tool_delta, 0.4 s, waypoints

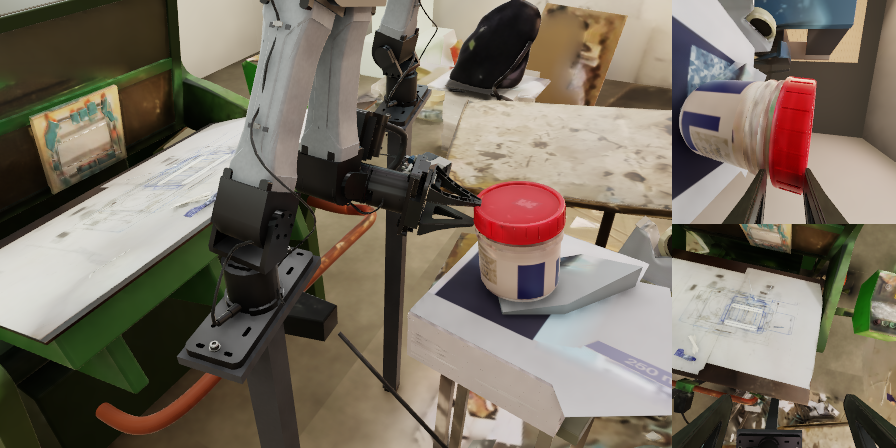R -126 143 1191, -44 88 18, 35 -1 94, 92. L 167 419 615, 95 16 -28, 16 -99 -2, 31. Camera 559, -2 58 82, 100 4 0

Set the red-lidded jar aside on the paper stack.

R500500500 L497529494497499504479
